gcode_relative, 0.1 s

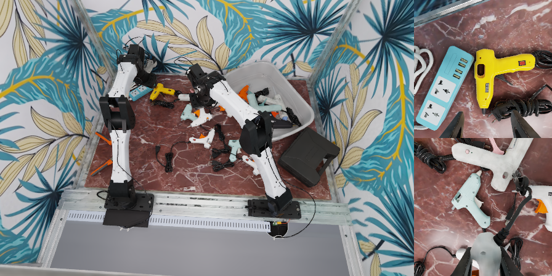R 418 34 153, 31 19 -93, 36 -93 -7, 29. L 574 297 107, 37 -11 -92, -30 -95 -1, 50. Camera -188 -31 951, 48 2 -88, 5 -100 0

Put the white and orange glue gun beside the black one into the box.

T1 G91 G1 X-0.4 Y-12.3 Z24.1 A1.4 B-2.1 C-0.8 S0.0
T2 G91 G1 X0.0 Y0.0 Z0.0 A0.0 B0.0 C0.0 S49.1
